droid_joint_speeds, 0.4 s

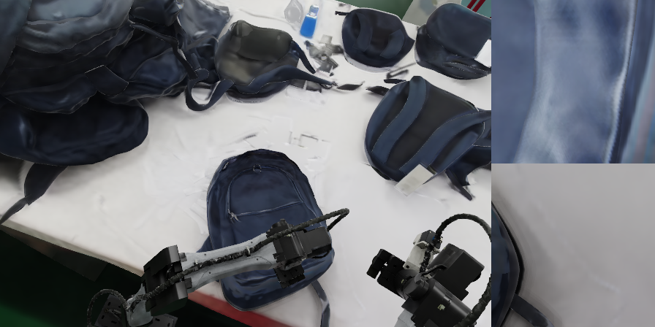R joints -28 77 98 -83 -7 -11, 257 -342 321, 48 -11 -87, -26 -97 -2, 93. L joints -55 114 106 -72 -2 -6, 242 -112 161, 13 -12 -98, -76 -65 -2, 80. Camera 2 1 1014, 51 7 -86, 28 -95 9

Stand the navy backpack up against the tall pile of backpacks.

[0.00, 0.00, 0.00, 0.00, 0.00, 0.00, 0.00, 0.00, 0.00, -0.01, 0.01, 0.00, 0.01, 0.15]
